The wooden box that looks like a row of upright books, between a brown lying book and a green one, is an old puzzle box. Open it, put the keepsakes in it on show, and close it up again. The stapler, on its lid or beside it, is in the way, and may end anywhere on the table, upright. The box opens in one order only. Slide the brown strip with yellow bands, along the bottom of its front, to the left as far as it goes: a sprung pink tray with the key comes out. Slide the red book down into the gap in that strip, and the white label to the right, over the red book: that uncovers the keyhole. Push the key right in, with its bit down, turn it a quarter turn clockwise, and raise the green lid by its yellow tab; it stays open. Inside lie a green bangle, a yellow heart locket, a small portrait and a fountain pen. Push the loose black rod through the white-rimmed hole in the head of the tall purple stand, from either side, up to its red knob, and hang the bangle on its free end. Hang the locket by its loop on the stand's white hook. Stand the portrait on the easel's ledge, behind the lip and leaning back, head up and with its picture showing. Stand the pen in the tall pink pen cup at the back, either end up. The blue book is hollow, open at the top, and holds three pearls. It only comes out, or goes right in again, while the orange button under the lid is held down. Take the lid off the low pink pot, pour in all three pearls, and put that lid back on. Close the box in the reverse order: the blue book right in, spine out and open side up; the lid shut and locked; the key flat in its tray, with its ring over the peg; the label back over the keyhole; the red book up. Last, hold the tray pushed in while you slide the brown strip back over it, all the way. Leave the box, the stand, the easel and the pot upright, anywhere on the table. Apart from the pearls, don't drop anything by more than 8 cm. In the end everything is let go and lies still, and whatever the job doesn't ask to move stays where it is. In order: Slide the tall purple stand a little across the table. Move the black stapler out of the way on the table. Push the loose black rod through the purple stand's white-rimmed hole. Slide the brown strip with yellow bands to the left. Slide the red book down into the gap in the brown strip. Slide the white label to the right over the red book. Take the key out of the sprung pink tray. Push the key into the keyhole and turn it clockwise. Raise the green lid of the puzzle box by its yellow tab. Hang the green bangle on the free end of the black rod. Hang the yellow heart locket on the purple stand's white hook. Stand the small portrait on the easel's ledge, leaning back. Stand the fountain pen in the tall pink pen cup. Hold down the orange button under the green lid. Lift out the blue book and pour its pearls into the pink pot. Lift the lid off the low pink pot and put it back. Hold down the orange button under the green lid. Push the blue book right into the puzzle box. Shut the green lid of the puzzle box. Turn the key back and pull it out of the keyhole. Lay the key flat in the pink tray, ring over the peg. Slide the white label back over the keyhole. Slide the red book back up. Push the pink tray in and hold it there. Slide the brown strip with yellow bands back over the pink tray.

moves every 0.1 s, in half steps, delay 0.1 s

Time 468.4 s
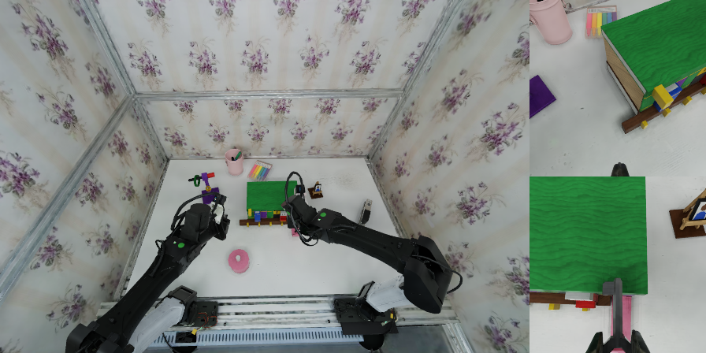C550 R537688355497574567600499507023 L469680351533559573591500459000

R514520442505502504490
R507518475510504510490
R503520505515504517490
R502532510516502518490
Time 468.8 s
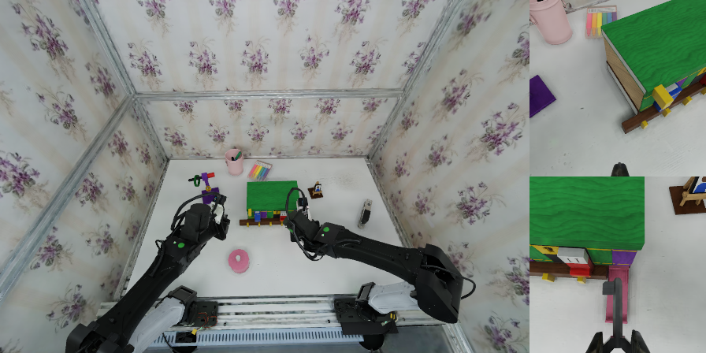C550 R539694349496573568600499507023 L469680351533559573591500459000

R499532514518500522490
R492530529518502522490
R487528538516502521490
R482516535513502516490
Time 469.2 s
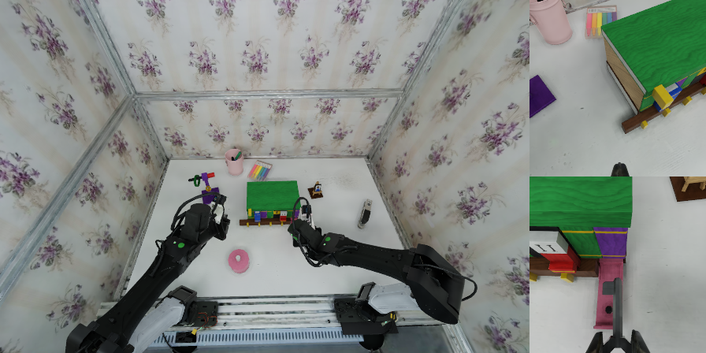C550 R541704352493570572600505504023 L469680351533559573591500459000

R482518532507500508490
R482514529502500504490
R487512526500502503490
R486510520499500502490
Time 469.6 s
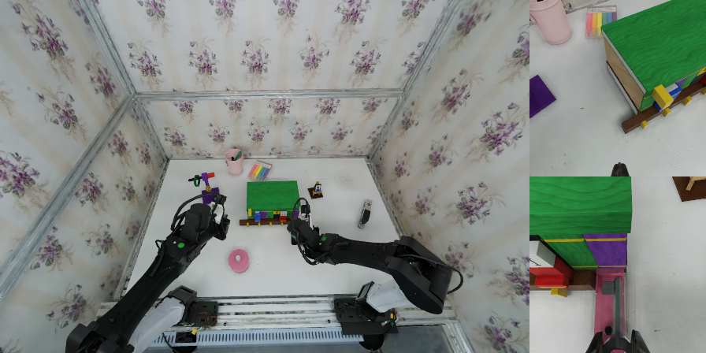C550 R541709355496570571600503502023 L469680351533559573591500459000

R482500516500498503490
R482498516
R484500513499498502490
R486502511
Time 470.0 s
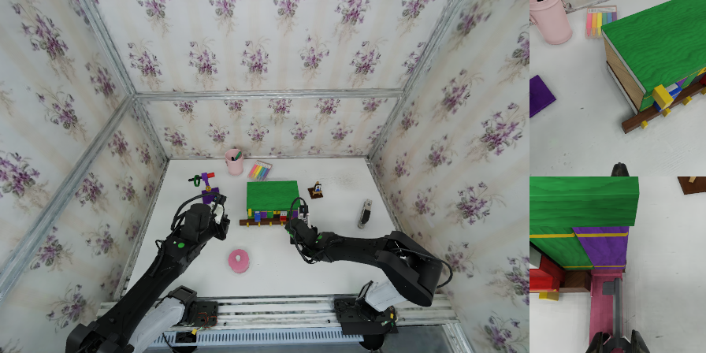C550 R541711356497571570600502502023 L469680351533559573591500459000

R484504510499498502490
R488504508499498502490
R487500510499498502490
R487494510
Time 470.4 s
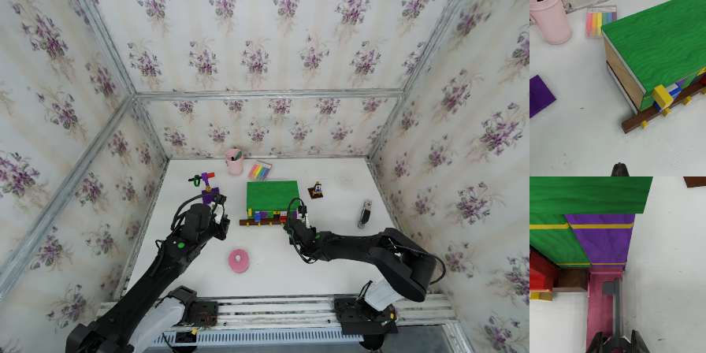C550 R540714356499572569600500502023 L469680351533559573591500459000

R485490509
R487490507
R489490507
R489490507
R489490507
R488490506
R488490506
R489492507
